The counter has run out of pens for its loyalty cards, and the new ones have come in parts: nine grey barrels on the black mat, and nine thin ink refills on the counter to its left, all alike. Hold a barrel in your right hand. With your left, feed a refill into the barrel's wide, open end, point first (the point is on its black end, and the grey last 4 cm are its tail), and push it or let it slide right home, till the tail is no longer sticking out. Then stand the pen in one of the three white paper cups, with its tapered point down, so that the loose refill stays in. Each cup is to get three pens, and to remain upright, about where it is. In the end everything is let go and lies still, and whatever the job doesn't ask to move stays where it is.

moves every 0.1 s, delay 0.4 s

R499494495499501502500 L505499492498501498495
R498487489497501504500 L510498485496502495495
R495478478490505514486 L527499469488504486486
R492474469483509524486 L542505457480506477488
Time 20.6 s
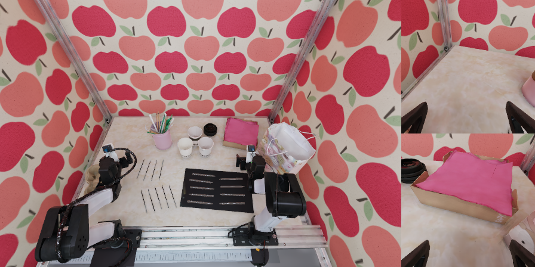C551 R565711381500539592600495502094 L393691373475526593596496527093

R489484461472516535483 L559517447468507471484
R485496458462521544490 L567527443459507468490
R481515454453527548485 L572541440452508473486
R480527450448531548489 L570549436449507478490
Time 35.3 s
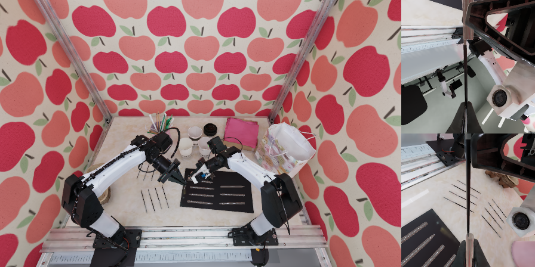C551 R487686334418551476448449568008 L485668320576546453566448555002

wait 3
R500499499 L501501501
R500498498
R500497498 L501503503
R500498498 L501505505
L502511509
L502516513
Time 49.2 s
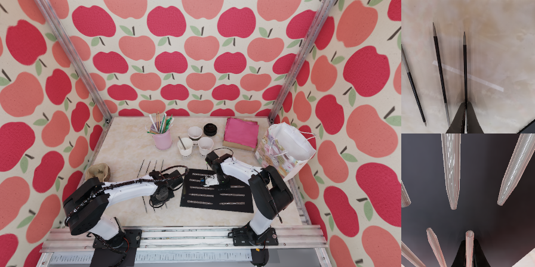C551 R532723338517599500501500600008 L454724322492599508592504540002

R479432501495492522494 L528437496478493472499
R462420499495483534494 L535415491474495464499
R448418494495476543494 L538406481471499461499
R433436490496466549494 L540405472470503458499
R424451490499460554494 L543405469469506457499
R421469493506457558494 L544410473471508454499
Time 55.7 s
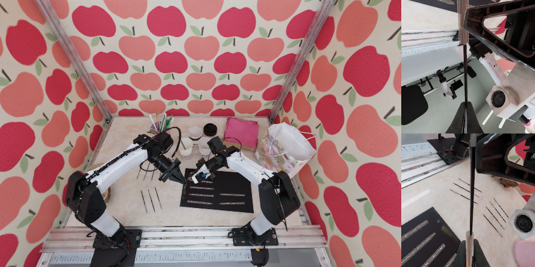C551 R487688335418552475447449568008 L485670322575547453566449554002

L503521517
L503516513501500499514
L502513510500500499505
L501509507500500500507
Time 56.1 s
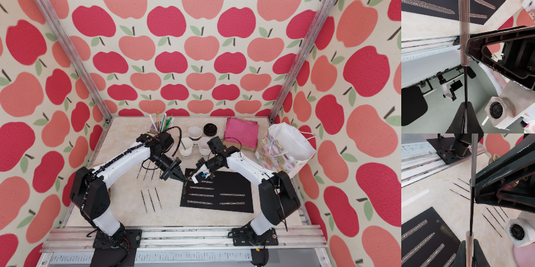C551 R487688335418552475447449568008 L485675326575546453566449555002

L501508504
L496505506499500501508
L491502508499500502500
R500498501500501500494 L478502510499498510506
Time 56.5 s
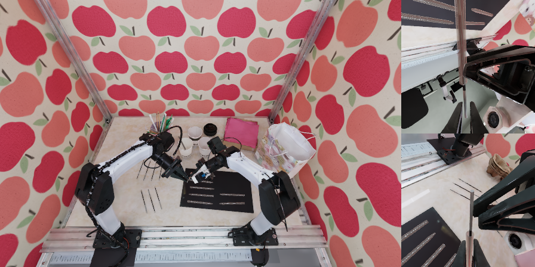C551 R487688335418552475447449568008 L485678329576546454565448554008

R500496502 L467504509500497517500
R501487511496509496494 L455517499502495530500
R501478520492517493494 L448528490505495540500
R497463540486531490494 L444543478509495546500
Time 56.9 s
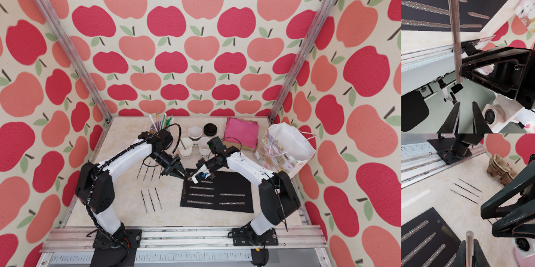C551 R487688335418552475447450568008 L484677332576548456565446553015

R492452556482542489494 L440554471512495549500
R487452570477551492494 L441569470517496550500
R484457577473557496494 L446576477522497548500
R481469576472557502494 L455576488528499543500
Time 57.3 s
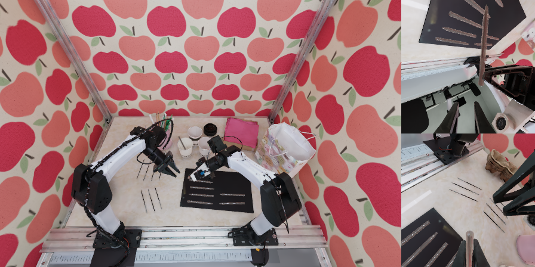C551 R487686337419554479451456575008 L472680335564568465574458553018

R479477574472556507494 L462572499533500537500
R483484560479546509494 L475556509531500527500
R487483550486536510494 L483541515527498519500
R491484536495523509494 L491522518520496511500
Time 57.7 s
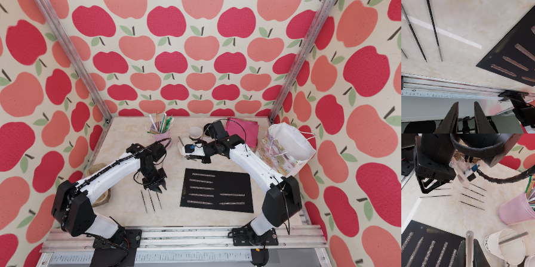C551 R484669354419558505489476596008 L456699322526594477587487548018

R493484528500514507494 L494511514513496506500
R493486522504508505494 L494506509508497504500
R493487519505504504494 L494505503505498504500
R492487517506503504494 L493506500503498504500
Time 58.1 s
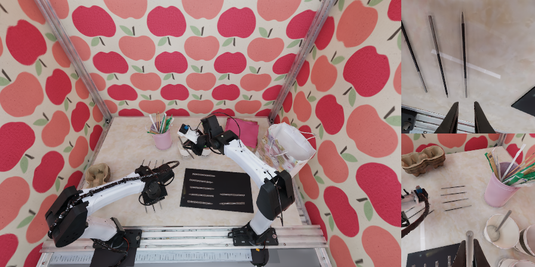C551 R480668367424560524530501595008 L450715319500600500591500541018

R492487517507502503494 L492506498501498504500
R494489514507501503494 L493505498501499504500
R496491509505501502494 L496503499
R498495505503500501494 L498502499
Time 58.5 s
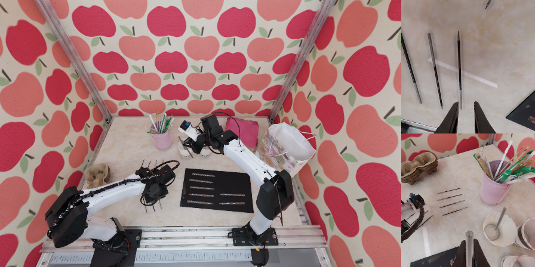C551 R480667369424559528538505592008 L450716322499600508590497543018

R499497503
hold
hold
hold
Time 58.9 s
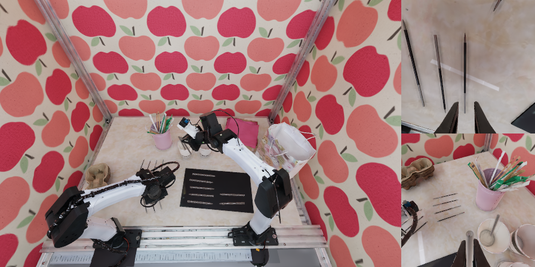C551 R478665373424556532539502592008 L448717322496599510590500544018

hold
hold
hold
hold
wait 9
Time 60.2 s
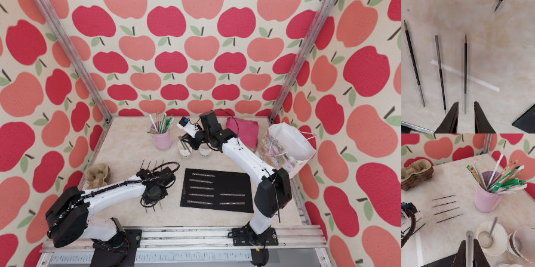C551 R478664373423556532539500592008 L448717322495599510590500544018

hold
R497499511501500503494
R495498523502500505494
R490498538504500509494
R489495550506500512494
R490495543506500512494
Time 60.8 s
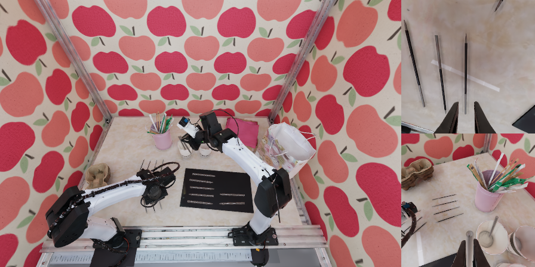C551 R478664373423556532539501592008 L448717322495599510590500544018

R491494532505499511494
R493500515505498508494
R495506507504498507494
R497521503503499505494
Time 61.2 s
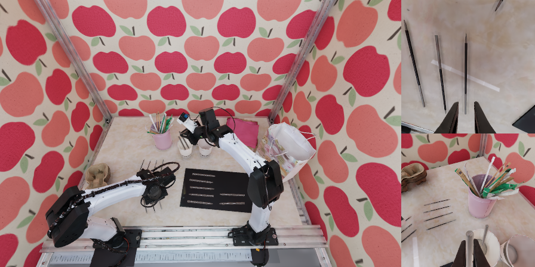C551 R476667385421552533540501592008 L448717322495599510590500544018

R499540501501499503494
R500549501
R500550502
R500543502501500503494
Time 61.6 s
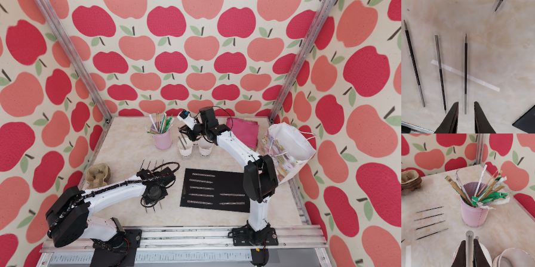C551 R474669390418546535539500592008 L448717322495599510590500544018

R500534502502500503494
R500520502503500504494
R500512502503500504494
R501507501502500503494
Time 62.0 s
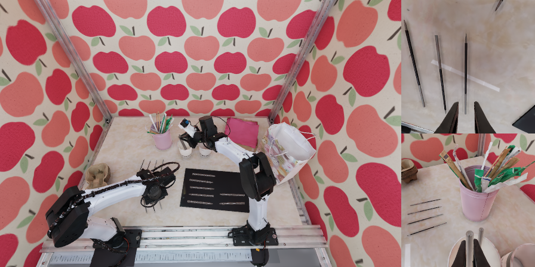C551 R474685390418547533539501592008 L448717322495599510590500544018

R501505500
R502507498499500502505
R503508497
R503509497498500501514
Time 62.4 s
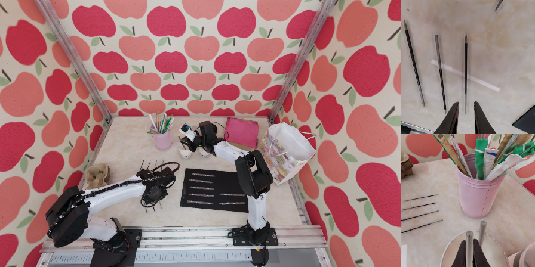C551 R473691391418545535539500592008 L448717322495599510590500544018

R503510497498500501506
R507505496497501501505
R511498495496502501500
R524490488486508501505
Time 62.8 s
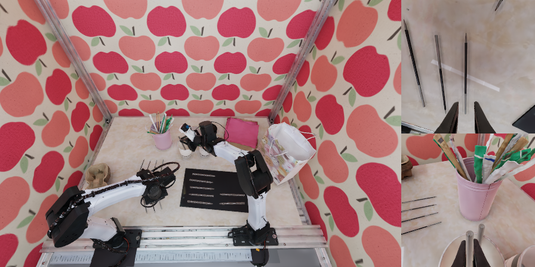C551 R473691391417544535539499592009 L448717322495599510590500544018

R536480481478515501500
R551475468465525502500
R559474460456534502500
R568488451449542502500
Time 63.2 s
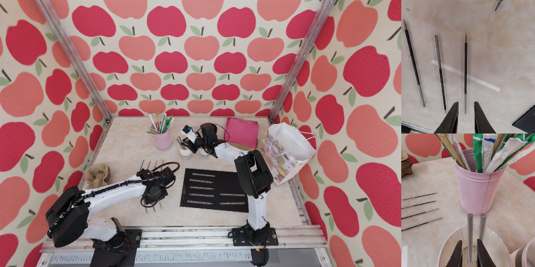C551 R475694390418545534540503592017 L448717322495599510590500544018

R573505444444547500500
R578521437443551500500
R579526433444553499500
R579529430447555499505
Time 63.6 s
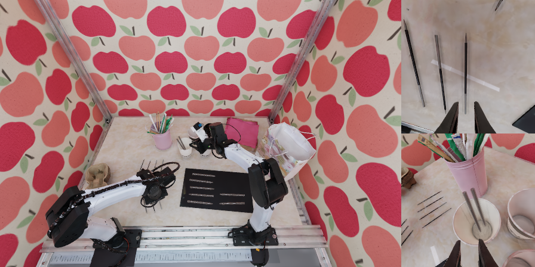C551 R489687382424553537559531575019 L448717322495599510590500544018

R577529429449557499505
R573533429452559498500
R570535429453560498500
R563538433455561497500
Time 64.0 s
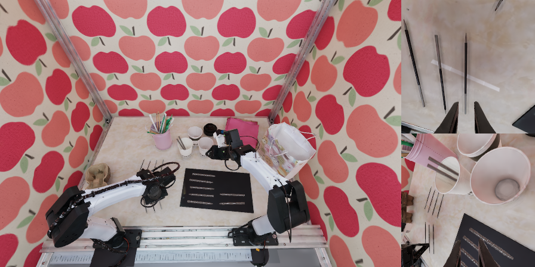C551 R512690366440571537580559515020 L448717322495599510590500544018

R558540436456562496500
R548543443458560494500
R541544449459558492500
R530537460466546491500
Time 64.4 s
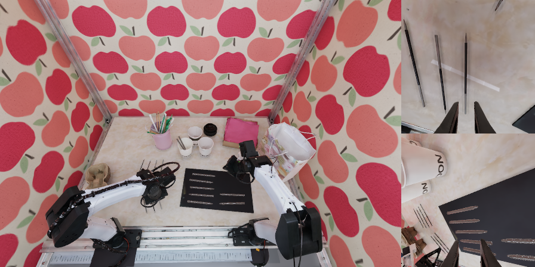C551 R534698348459586531566551445024 L448717322495599510590500544018

R522532469472536491500
R515519477482522492500
R511509482488513493500
R509503486493507495500
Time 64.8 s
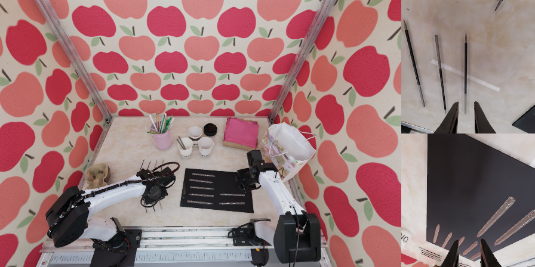C551 R547711335473595514520520404024 L448717322495599510590500544018

R508502487494503495500
R507502487494501495500
R507502486494501495500
R506502487494500496500
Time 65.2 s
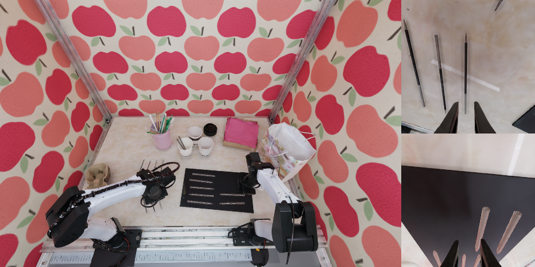C551 R550716332478597505498505400024 L448717322495599510590500544018

R504501488495500498500
R502501492497499499500
R501500495
R500500497
